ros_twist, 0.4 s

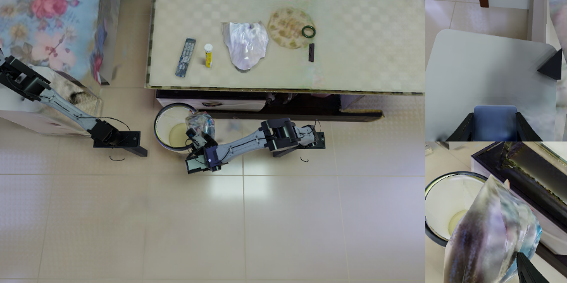R 4 42 456, 72 29 -63, 56 -78 27, 44. L 270 944 501, -9 57 -82, 99 13 -2, 43. Camera -222 -12 1409, 21 0 -98, 1 -100 0

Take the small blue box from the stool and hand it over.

right_twist: {linear: {x: 0.043, y: 0.120, z: 0.035}, angular: {x: 0.61, y: 0.16, z: -0.21}}
right_gripper: {position: 0.005}
left_twist: {linear: {x: 0.000, y: 0.000, z: 0.000}, angular: {x: 0.00, y: 0.00, z: 0.00}}
left_gripper: {position: 0.000}
